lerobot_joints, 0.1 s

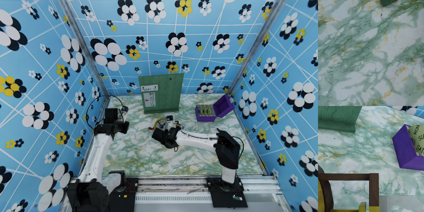R joints 63 109 81 -54 61 53, 301 -40 152, 80 -34 -49, -14 -90 41, 15. L joints 2 63 57 -46 7 18, 301 291 198, 61 -10 -79, -30 -95 -11, 36. Camera -129 66 893, 64 1 -77, 0 -100 -2
{"right_j1.pos": 63.0, "right_j2.pos": 109.0, "right_j3.pos": 81.3, "right_j4.pos": -54.2, "right_j5.pos": 60.7, "right_j6.pos": 53.0, "right_grip.pos": 17, "left_j1.pos": 1.7, "left_j2.pos": 62.7, "left_j3.pos": 57.3, "left_j4.pos": -45.8, "left_j5.pos": 6.7, "left_j6.pos": 18.5, "left_grip.pos": 38}

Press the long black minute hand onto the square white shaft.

{"right_j1.pos": 60.8, "right_j2.pos": 98.6, "right_j3.pos": 71.6, "right_j4.pos": -23.8, "right_j5.pos": 68.1, "right_j6.pos": 17.6, "right_grip.pos": 0, "left_j1.pos": 6.7, "left_j2.pos": 60.0, "left_j3.pos": 53.4, "left_j4.pos": -37.4, "left_j5.pos": 10.0, "left_j6.pos": 32.3, "left_grip.pos": 39}
